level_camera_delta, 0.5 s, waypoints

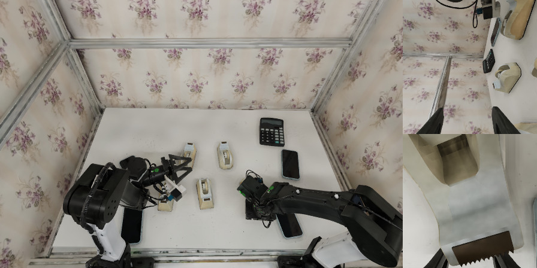R 212 856 320, 2 98 20, 100 0 -6, 49. L -38 712 440, 94 1 35, 0 100 -2, 57. Camera 870, 1 77 64, 100 -1 0

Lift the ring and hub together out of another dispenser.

R497441506501474500496 L500500500500499500501
